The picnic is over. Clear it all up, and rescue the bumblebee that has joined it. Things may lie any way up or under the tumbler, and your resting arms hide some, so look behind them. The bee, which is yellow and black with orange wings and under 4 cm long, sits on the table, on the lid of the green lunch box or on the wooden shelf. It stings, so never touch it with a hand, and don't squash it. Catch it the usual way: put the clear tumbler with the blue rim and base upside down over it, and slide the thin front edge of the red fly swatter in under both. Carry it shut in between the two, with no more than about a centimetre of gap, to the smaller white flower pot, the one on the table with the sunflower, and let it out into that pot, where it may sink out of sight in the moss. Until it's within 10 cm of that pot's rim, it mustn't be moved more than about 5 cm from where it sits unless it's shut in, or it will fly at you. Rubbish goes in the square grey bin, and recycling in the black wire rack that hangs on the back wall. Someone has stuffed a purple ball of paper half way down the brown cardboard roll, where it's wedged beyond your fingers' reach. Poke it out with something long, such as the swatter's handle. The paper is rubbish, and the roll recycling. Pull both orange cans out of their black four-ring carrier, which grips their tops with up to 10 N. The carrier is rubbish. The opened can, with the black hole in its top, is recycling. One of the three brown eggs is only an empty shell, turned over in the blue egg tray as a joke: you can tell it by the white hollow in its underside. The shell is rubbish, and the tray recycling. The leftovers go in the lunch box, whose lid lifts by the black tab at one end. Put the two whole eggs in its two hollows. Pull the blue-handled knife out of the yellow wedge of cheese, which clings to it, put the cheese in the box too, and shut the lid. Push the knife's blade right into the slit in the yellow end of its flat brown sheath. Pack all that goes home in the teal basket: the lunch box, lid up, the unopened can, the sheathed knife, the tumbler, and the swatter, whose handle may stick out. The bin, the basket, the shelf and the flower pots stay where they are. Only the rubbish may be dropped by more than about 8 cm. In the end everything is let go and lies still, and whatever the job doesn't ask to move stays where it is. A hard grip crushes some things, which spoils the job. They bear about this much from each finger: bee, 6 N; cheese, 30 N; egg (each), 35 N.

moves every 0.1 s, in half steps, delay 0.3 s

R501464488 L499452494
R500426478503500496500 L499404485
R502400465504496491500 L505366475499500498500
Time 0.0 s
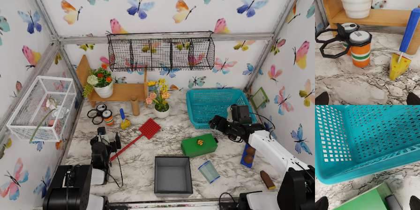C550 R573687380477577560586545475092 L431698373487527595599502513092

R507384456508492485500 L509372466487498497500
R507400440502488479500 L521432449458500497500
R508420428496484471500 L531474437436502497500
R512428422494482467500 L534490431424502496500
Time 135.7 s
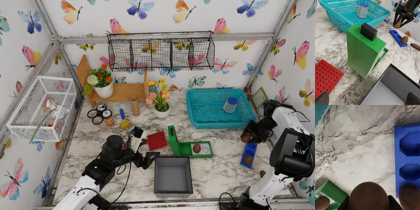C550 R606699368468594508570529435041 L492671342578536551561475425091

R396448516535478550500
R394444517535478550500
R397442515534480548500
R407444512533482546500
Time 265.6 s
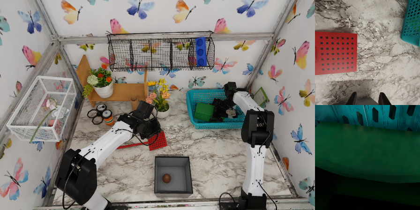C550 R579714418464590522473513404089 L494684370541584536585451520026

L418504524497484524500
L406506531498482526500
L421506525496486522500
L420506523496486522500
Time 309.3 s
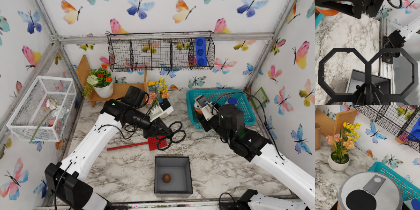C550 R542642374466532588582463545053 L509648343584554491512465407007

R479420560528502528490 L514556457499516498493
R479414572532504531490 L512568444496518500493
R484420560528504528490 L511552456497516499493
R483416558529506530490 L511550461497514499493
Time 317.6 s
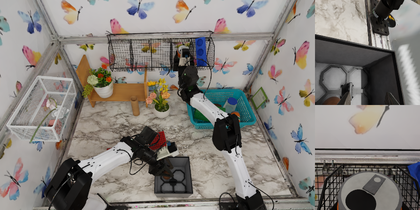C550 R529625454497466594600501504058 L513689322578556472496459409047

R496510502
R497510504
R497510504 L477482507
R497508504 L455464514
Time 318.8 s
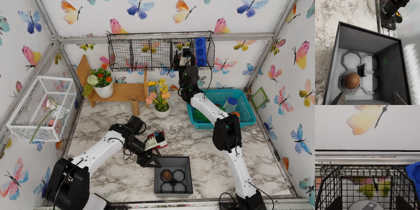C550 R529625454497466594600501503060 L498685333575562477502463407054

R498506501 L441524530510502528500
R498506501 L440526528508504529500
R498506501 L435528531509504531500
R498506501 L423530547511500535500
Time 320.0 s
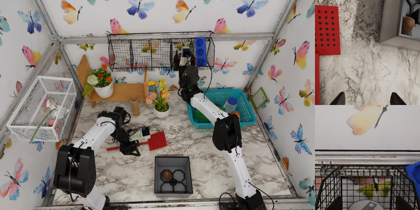C550 R529625454497466594600501504060 L474695351551586492514483402054

R499504503 L438520546512498528500
R499504503 L444518540511500526500
R499504503 L451516536510500524500
R499504503 L449514537508498525500
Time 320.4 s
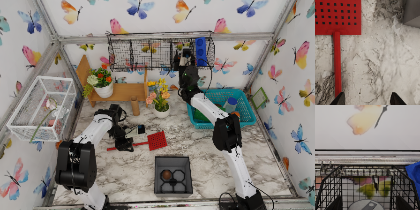C550 R529625454497466594600501504060 L464699358540592498517491402054

R498504501 L453514535507498521500
R499504503 L459510530506500520500
R499504503 L465508525505500518500
R498504501 L471506522504500516500
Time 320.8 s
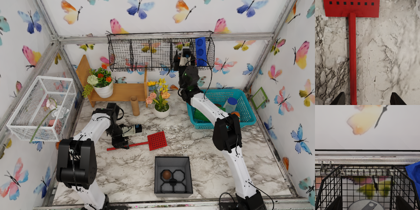C550 R529625454497466594600501504060 L458702363532595503518498402054

R498504501 L474506520503498514500
R499504503 L477504516501498511500
R499504503 L486502507499498507500
R499504503 L496498500498500501500
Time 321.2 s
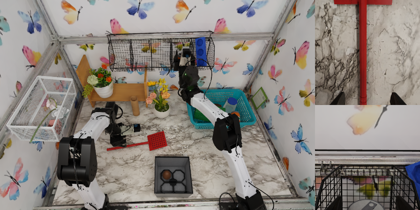C550 R529625454497466594600501504060 L454703366526596506518502402054

R499504503 L501498497
R499504503
R499504503
R499504503
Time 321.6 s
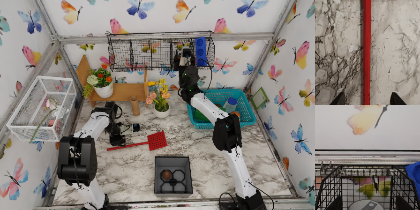C550 R529625454497466594600501504060 L453704367525597507518502402054

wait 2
R499504503
R499504503
R499504503
R499504503
R499504503
hold
R499504503
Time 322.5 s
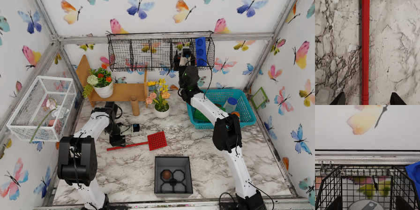C550 R529625454497466594600501504060 L453703366525597506518501402054

R499504503
R499504503
R499504503 L509528500498498501500
R499504503 L521556498495500503500
R499504503 L527578495493500504500
R499504503 L525582496495498503500
R499504503 L514570502
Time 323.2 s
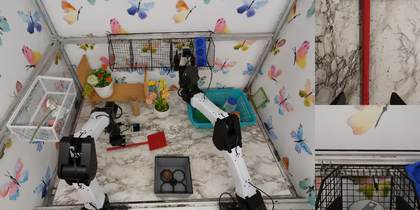C550 R529625454497466594600501504060 L454704367525597506518501402054

R499504503 L506546508504496503500
R499504503 L505538509506498503500
L505536506
L504538500
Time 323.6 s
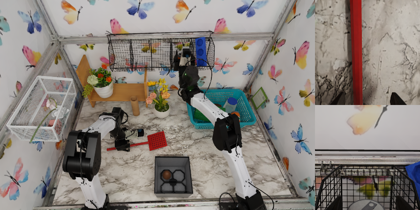C550 R529625454497466594600501504060 L458715365525597502518497402054

R498504501 L504536498
R499504503 L502530499
R499504503 L501514506503498501500
R499504503 L499502512504500500500
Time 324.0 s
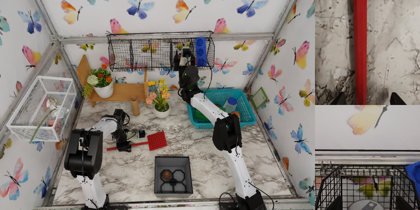C550 R529625454497466594600501504060 L459719366524597504518499402054

R499504503 L498502510
R499504503 L498502510
R498504501 L499502507
R498504501 L501502506
R499504503 L500502504
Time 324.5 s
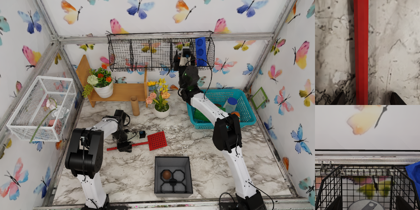C550 R529625454497466594600501504060 L459720367524597504518500402054

R499504503 L500504504
R499504503 L499504503
hold
R499504503
R499504503
R499504503
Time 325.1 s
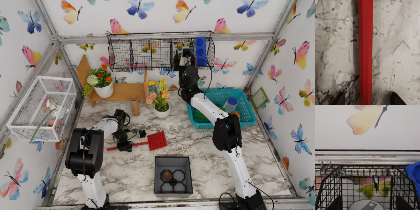C550 R529625454497466594600501504060 L459720368524597505518501402054

R499504503
R499504503
R498504501 L499502498500500500460
R498504501 L498502496500500500460
R499504503 L497502495498500501465
R499504503 L499502494497500499485
R499504503 L499500494497500499489
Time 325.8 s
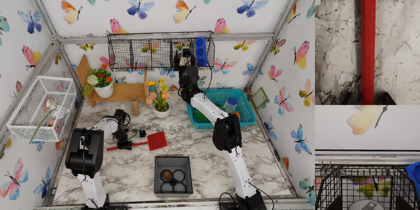C550 R529625454497466594600501504060 L459720368525597506518502402025

R499504503 L500500496498500501489
R499504503 L501500497500500500489
R497480477496500497500 L498456496
R494458454494502497500 L497412495499498498490
R496438423497502499500 L513380495494494488490
R500406399509502504500 L531360504493488474490
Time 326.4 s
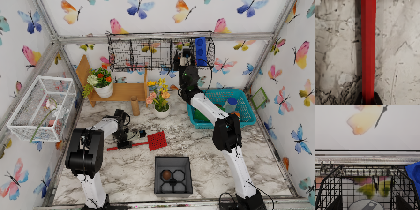C550 R529625454497466594600501504060 L459720368525597506518502402012

R499386381518494513500 L547374500487486462490
R504366399528494519500 L541418488485488467490
R512350424536496522500 L528450481486492478490
R520344447541500526500 L519472484490494485490
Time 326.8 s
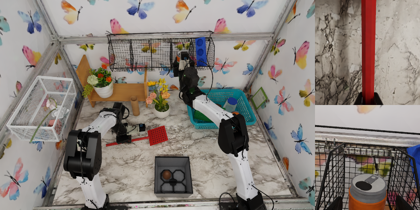C550 R527634446495484599600493504060 L462705370530595504520498402012

R524352454541500526500 L512474494496494488490
R524352454541500526500 L512476501500496491490
R525348453542500525500 L511476503503496492490
R524352456541502526500 L507478505503496494490
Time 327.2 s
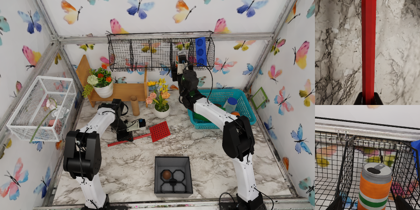C550 R526634442493487599599492506060 L464702368536593499522491403012

R521358431537496528500 L523462506497494481490
R514388436531494525500 L523462506495494482490
R507430431514484522500 L539448505491492473490
R502472438500478518500 L548444498484490465490
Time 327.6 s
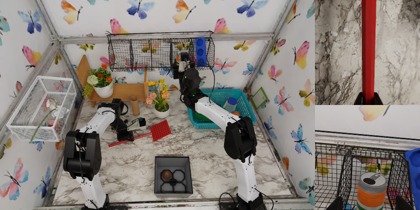C550 R527626440493481598600495506060 L465700368539592499523489403012

R496504462495480512500 L540460495483492471490
R499510471491478514500 L548460493481494467490
R505510475489474517500 L555460489478494466490
R508514480489478514500 L552468491480496470490
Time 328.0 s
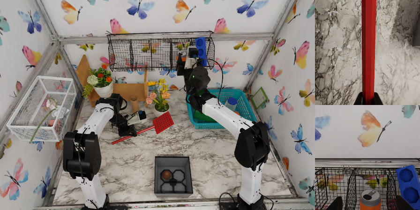C550 R530613428489476596599504512060 L470690370551586500526485405012

R510502472489474517500 L557456493480494465490
R510498468488470520500 L561450496478492462490
R506504477490476516500 L552462496480494470490
R501504472489474517500 L557456502483494466490
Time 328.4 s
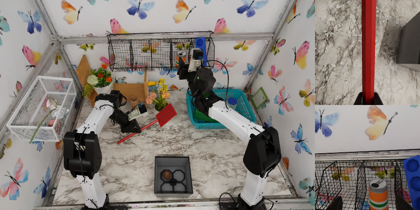C550 R530614423480482596597511522060 L476683370563577497527475407012

R499508471487470518500 L560450507485494463490
R498514479487474514500 L552458509489496465490
R502506474486472516500 L556450505485494463490
R500504466485470519500 L561444500483492459490
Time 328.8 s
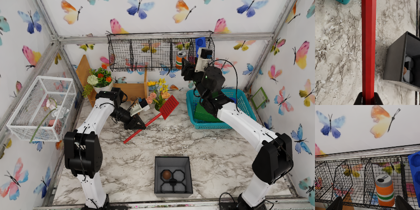C550 R531612417470487594592521532060 L483675370575566496526464410012

R498508474488474515500 L551456498487496466490
R501504470487472518500 L555446498488494463490
R499504467485470519500 L557436497486492460490
R500508462481466521500 L564420498485492454490
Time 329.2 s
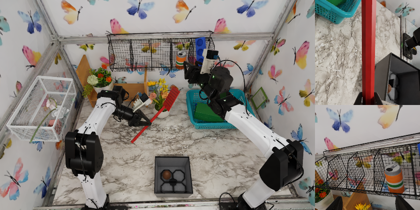C550 R533612411459493591586531541060 L490667370585552495524452415012

R502504456482462523500 L571406502488490450490
R498502470489470517500 L553424506495494460490
R496504471487470518500 L552420514497492459490
R494506467485468519500 L555412523498488456490
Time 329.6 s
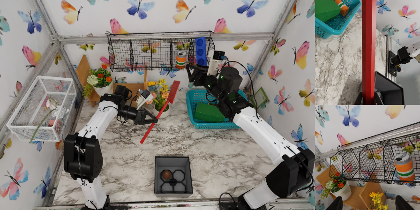C550 R534612405447497585576543549060 L497661370593536496520439423012

R494508476488474515500 L546430519500490466490
R499502471488472515500 L555410519501488459490
R498498465487468518500 L560392516502486452490
R501502475491474514500 L549402513506486459490
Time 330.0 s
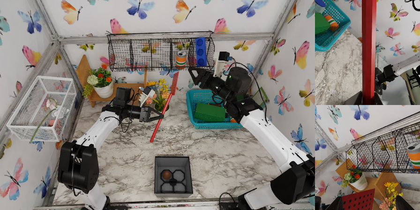C550 R535612399436499577564554554060 L504654371598520499514429431012

R501500470490472516500 L555396515503482453490
R500500464487468518500 L557396520498476447490
R500496462488466520500 L555396523497476445490
R501490463491468518500 L546402524498476447490
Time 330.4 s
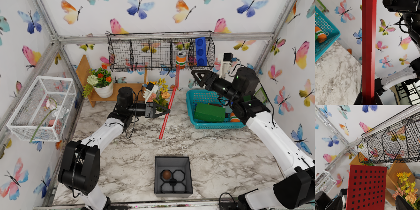C550 R535611393428500569553564556060 L511646372600505501505423436012

R499486467498470517500 L533404524499476451490
R498486479502478512500 L520414521504478460490
R501490484502480512500 L516420519505480461490
R502490486503482510500 L516432519504480464490
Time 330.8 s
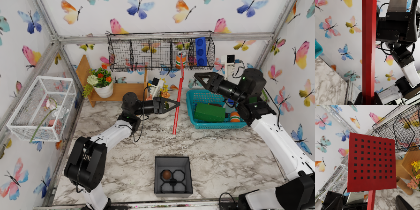C550 R536610387419499558539573556060 L520635372599487506494420441012

R503492487503484510500 L518444518503482467490
R502490490505486509500 L515450517502482470490
R503492492506488508500 L511454517504482473490
R504492495505490506500 L507456514505484475490
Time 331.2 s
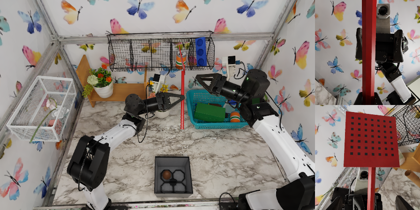C550 R536610383414497550529578555060 L524627373596476511486419442012

R505494497505492506500 L507458514505484475490
R504494503509494504500 L505466513505486479490
R503494510511498503500 L499478512508488485490
R500494518513500500500 L493486508510490488490
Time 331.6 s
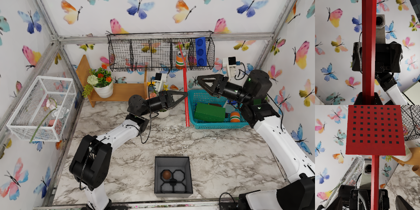C550 R536609380411495546524581554060 L526623374594470515483419444012

R501496520513502500500 L493488508511490490490
R501496520513502500500 L495488507511490490490
R504496521513502500500 L496488505511492490490
R504496521513502500500 L496488505511492490490
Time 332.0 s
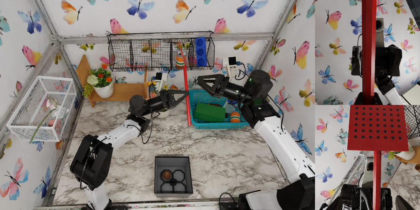C550 R536609379410495544522581554060 L527622374594468516482419445012

R504496521513502500500 L496488505511492490490
R501498520512502501500 L496488505511492490490
R501500515509502500500 L497490506511492490490
R501498506507500501500 L497492506507492492490
R501496502 L498494505506494495490
L498496501503496496490
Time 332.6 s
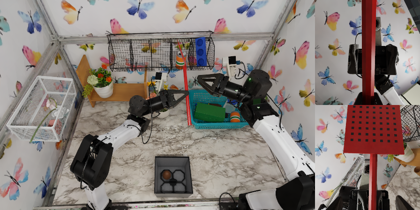C550 R536609381411493544522580556060 L527621374593467516481420443012

R500504500
R498508501
R498508501 L503506501
R498508501 L503508501
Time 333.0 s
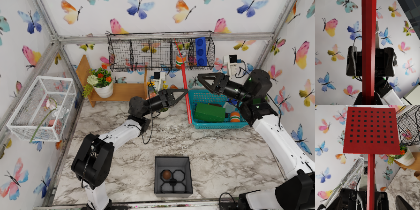C550 R536607382411491544522577560060 L526620375591463518480423440012

R498508501 L502506499
R498506501 L502508499
R500506500 L502506499
hold
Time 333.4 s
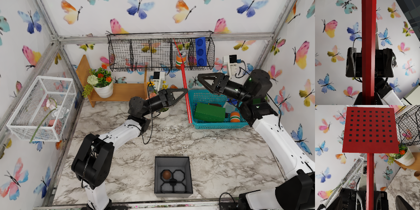C550 R536608382411491544522577559060 L526620375591462518480423439012

hold
hold
hold
hold
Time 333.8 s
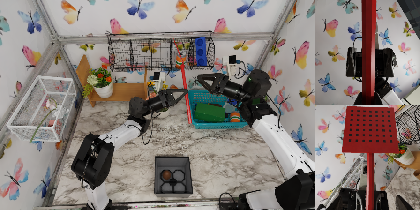C550 R536608382411491544522578559060 L526620375591463518480423440012

R476498515499500498508
R456496527499498498508
R444492536
R456484527
R467478519506504499500
R473470514509506500500
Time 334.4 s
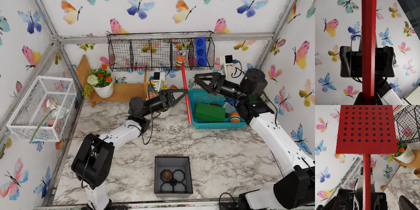C550 R533610384410493542521579557067 L526621375591463518481422440012

R471470513509504500500
R473476514506504499500
R478480514506504499500
R481482512507504501500
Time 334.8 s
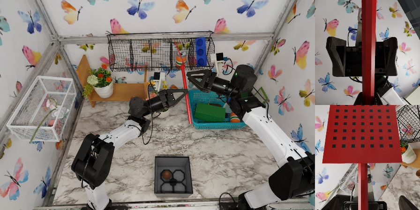C550 R527610388409494542521579557067 L526621375591463518481422440012

R482480509507502501500
R480478508508502503500
R480474508508502503500
R484474504508502503500
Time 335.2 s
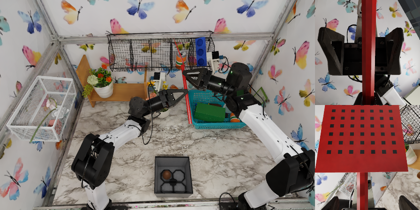C550 R524610389409495542522580557067 L526621375591463518481422440012

R490472503508502503500
R496472500508502503500
R496474500508502503500
R496476500508502503500
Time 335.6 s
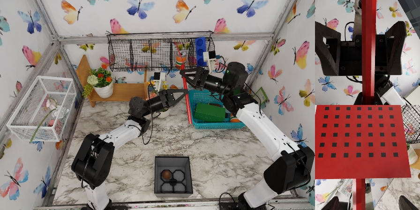C550 R521611391409495541522580556067 L526621375591463518481422440012

R496476500508502503500
R496480500508502503500
R498486501
R498492501
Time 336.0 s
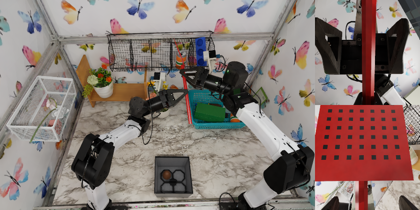C550 R521610391409495542522579557067 L526621375591463518481422440012

R501496502
hold
hold
hold
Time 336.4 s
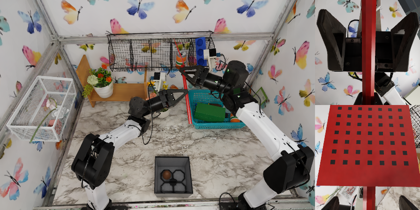C550 R521608391410493542521578559067 L526621375591463518481422440012

R500500500500500500460
R500500500497500499460
R500500500497500499460
R500502500497500499472
